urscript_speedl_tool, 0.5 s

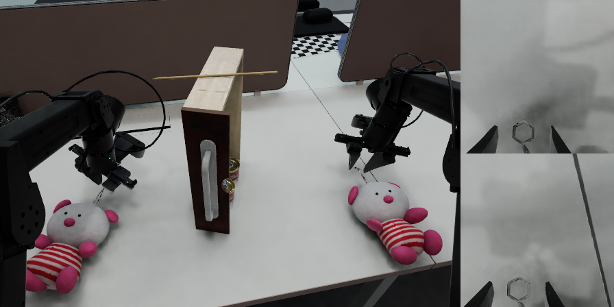R 319 553 533, -13 99 2, 98 14 -17, 36. L -294 556 474, -20 98 7, 85 21 -49, 35. Camera 598, 0 69 73, 100 0 0

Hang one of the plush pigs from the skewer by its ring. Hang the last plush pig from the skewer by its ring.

speedl(in_tool([-0.001, 0.000, -0.003, 0.01, 0.00, 0.00]), a=5) # right
rq_move(247) # right
speedl(in_tool([-0.001, 0.000, -0.004, -0.01, 0.01, 0.00]), a=5) # left
rq_move(252) # left
